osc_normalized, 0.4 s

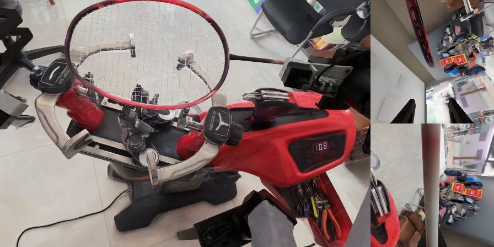R 226 -388 1210, 89 -18 -43, 41 -14 90, 5. L 357 85 1234, 27 -96 5, 45 8 -89, 46. Camera 47 -6 1479, 39 -30 -87, -34 -92 17

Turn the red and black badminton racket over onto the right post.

[-0.238, 0.159, -0.232, 0.073, 0.196, -0.284, 1.00, -0.004, -0.001, 0.005, 0.000, 0.000, 0.000, -0.01]
